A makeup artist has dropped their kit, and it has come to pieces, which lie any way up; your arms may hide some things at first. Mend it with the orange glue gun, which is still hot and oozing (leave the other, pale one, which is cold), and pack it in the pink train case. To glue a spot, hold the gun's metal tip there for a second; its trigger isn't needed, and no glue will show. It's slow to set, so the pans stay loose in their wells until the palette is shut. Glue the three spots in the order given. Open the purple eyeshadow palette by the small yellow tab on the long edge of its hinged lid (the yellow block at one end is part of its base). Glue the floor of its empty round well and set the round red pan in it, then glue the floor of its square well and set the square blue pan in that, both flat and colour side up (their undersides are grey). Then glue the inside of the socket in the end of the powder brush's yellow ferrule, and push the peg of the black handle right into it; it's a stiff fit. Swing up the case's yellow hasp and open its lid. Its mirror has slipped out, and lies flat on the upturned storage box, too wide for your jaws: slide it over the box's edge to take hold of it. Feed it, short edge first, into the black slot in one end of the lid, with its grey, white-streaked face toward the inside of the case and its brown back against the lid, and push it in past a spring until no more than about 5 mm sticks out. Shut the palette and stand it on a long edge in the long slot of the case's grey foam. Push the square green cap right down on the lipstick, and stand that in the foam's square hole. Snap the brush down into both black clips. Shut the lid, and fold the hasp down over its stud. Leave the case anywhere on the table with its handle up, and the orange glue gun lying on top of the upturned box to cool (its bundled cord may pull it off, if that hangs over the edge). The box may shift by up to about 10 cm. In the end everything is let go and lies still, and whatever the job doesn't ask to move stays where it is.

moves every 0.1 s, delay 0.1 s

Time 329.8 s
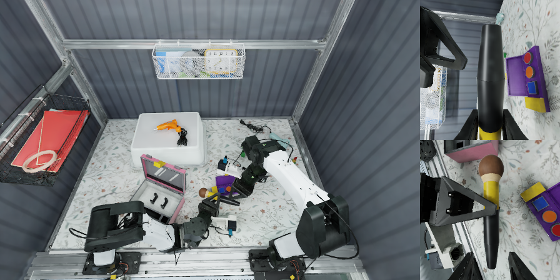C550 R522677335452586484540537584038 L510686334549511586498599488024

R499485523498515489500 L502491494511496516490
R500488520495518487500 L500491494513495520490
R499494526495521485500 L500488492515493523490
R500502528496523484500 L500488491515492525490
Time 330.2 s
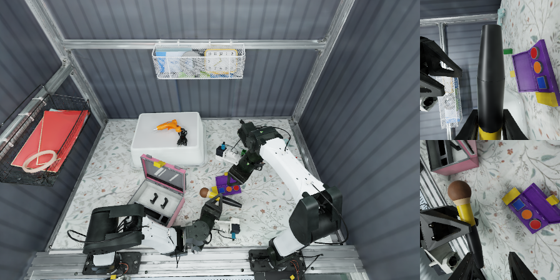C550 R521671345459591491555532577038 L512682331545507589483599500024

R502514524495524484500 L498489492509493518490
R502522524495524484500 L497490493502494510490
R501527525497525484500 L496495497494496500490
R500528528500525485500 L495496500489498490490
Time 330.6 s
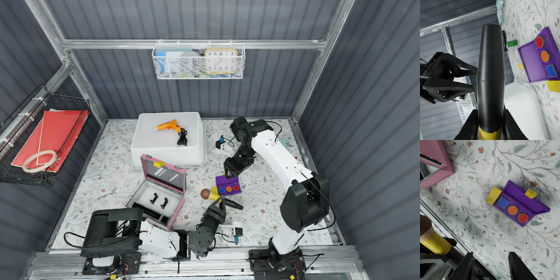C550 R522677351473596492575526561038 L512679328540507592472596505024

R498528530503525485500 L495498502485500483490
R498527531504525486500 L495503502482500480490
R497528532505526486500 L495507501480501479490
R497528532506526487500 L494509502479501479490
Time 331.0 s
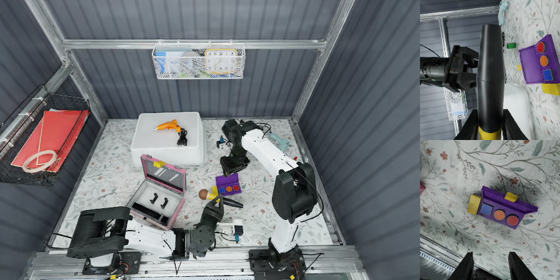C550 R522686358487599495589514543038 L511676328541512591490599491024

R497528531508526487500 L492510503478500479490
R497528531509526488500 L491512503478499480490
R498518524509519491500 L489513502477498481490
R498509517507513495500 L488515501477497481490
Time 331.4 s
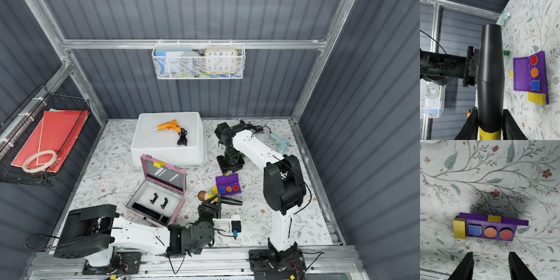C550 R522695364499600499597502523038 L509676328544520588512595473024

R498501511506507498500 L486516501476496482490
R497499508505504499500 L484516500476495482490
R497499506504503499500 L482517500476494482490
R497499505504502499500 L481517499476493483490
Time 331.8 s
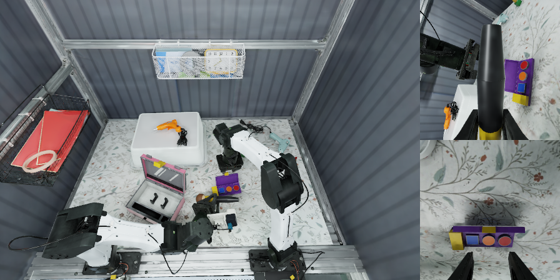C550 R522696366500600502598499518038 L506677328545528584532583455024

R497499504503501500500 L479519498476492484490
R498499503 L477521498475491485490
L476522497475490485490
L474522497475489486490
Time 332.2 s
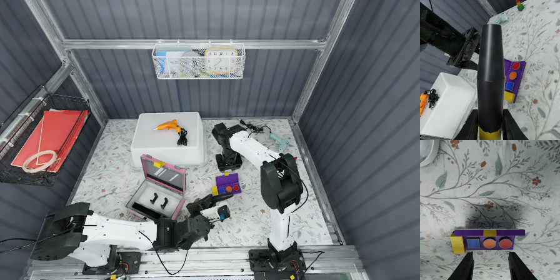C550 R522696367501600504599499517038 L503678328546537581551564442024

L473523496475488487490
L472523496476488487490
L471523495476487488490
L470524494476486488490
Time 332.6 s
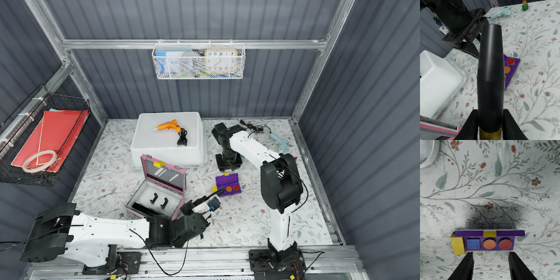C550 R522696367501600505599499517038 L497680326545546577566541437024

L469523494476485489490
L468523494476484490490
L466523493476483491490
L465523492476482491490
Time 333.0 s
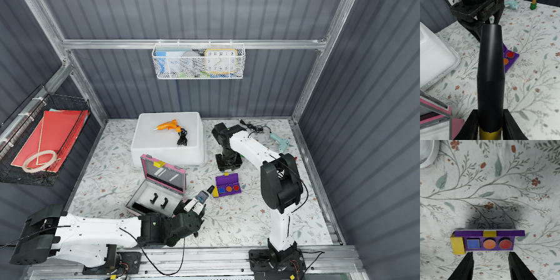C550 R522696367501600505599499517038 L491682325543555572579516441024

L464523491477481492490
L464524491477481492490
L462524490477480493490
L461524490477479494490
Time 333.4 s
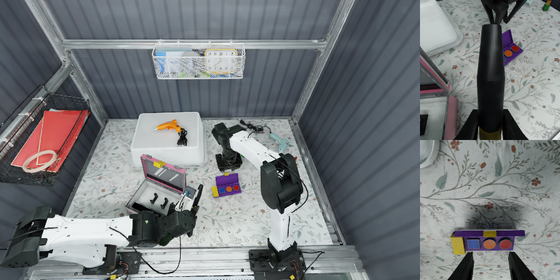C550 R522696367501600505599499517038 L484684322539564566589491456024

L461523489478478495490
L460523489478478495490
L459523488479477496490
L458522488479477496490
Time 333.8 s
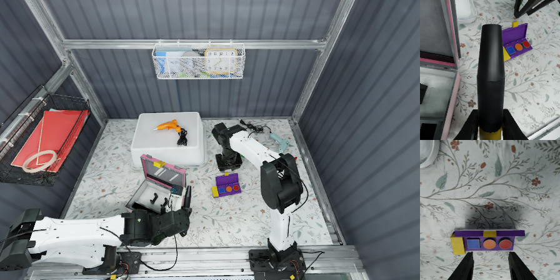C550 R522696367501600505599499517038 L478685320536570561593475474024

L457522487480476498490
L456522486480476499490
L456522485480475499490
L455521485480474500490
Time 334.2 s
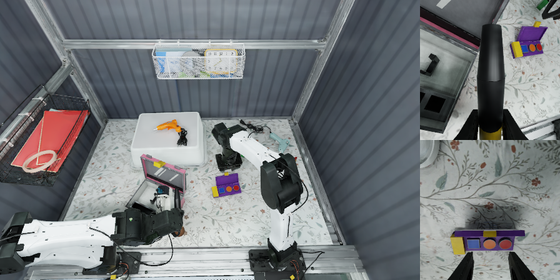C550 R521696367501600505599499517038 L470687317531577556593463499024

L454521485481474500490
L453521484481474501490
L453520483482473502490
L453519483482473503490
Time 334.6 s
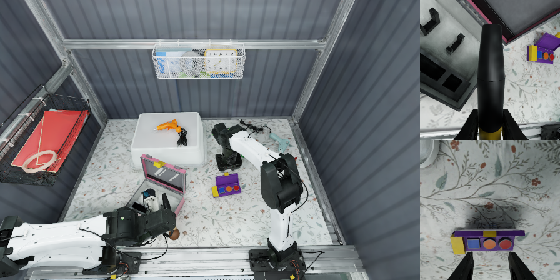C550 R521696367501600505599499517038 L462688314526583549586457527024

L455519487483472504490
L457517492483471504490
L463515503484471505490
L469512512485472505490
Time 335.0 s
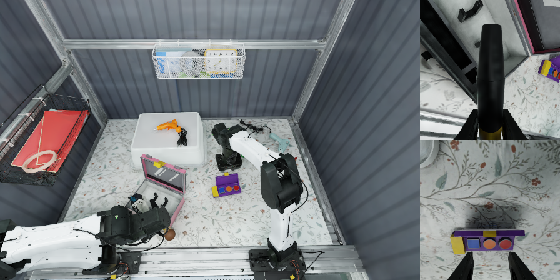C550 R522696367501600504599498517038 L455690314518588544573459554024

L477508523487475505490
L484505530488478504490
L488504529490482503490
L488506530491486502490
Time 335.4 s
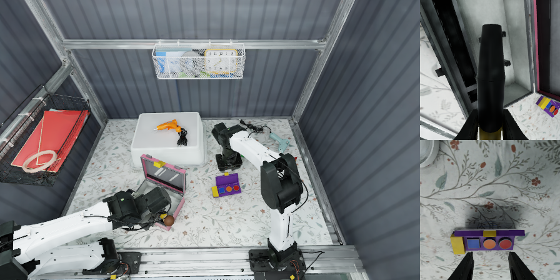C550 R522696367501600504599499517038 L451691325505592539554465576024

L486507531492488501490
L485507531492489501490
L487507524493492501490
L491513513493496501490
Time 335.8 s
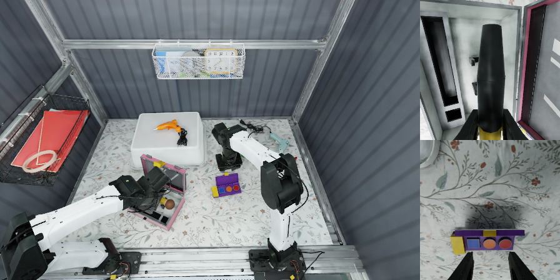C550 R522696367501600505599499517038 L448692338502593536541466585024

L492518505494498502490
L492521500494499502490
L491523498493499503490
L488524495492499504490
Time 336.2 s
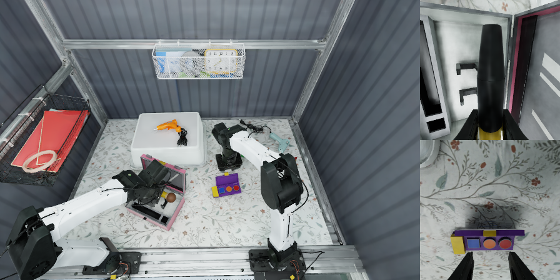C550 R522696367501600505599499517038 L448694342503593537537464586024

L488522492492500504490
L489521489492500505490
L490521488493501504490
L489522488493501505490
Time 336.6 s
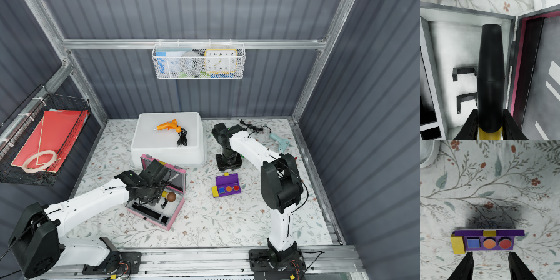C550 R522696367501600505599499517038 L448697344503593537537465586024

L489524487492501505490
L489520487492500505490
L489517487492500505490
L489515487492500505490
